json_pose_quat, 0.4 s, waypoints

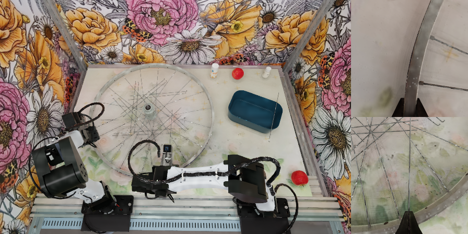R 141 69 80, 63 -4 -77, -4 -100 2, 1. L 296 435 25, 46 12 -88, 41 -91 9, 13. Camera -124 29 928, 51 1 -86, 2 -100 -1
{"right": {"position": [0.141, 0.069, 0.080], "rotation": [0.016, 0.942, -0.017, 0.335], "gripper": 0.001}, "left": {"position": [0.296, 0.435, 0.025], "rotation": [0.008, -0.946, -0.213, -0.245], "gripper": 0.013}}

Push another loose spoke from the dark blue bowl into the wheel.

{"right": {"position": [0.206, 0.059, 0.079], "rotation": [0.031, 0.938, 0.008, 0.346], "gripper": 0.000}, "left": {"rotation": [0.008, -0.946, -0.214, -0.245], "gripper": 0.008}}
